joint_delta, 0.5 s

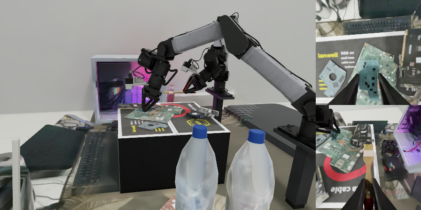R joints 51 68 19 -2 38 39, 238 -175 277, 79 0 -62, -3 -100 -4, 18. L joints -40 143 124 -53 -14 -35, 457 -13 252, 40 0 -92, -4 -100 -2, 44. Camera 543 806 507, -16 -94 -29, -99 16 1

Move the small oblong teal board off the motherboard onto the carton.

R333396572378412362482 L483457519446510524457
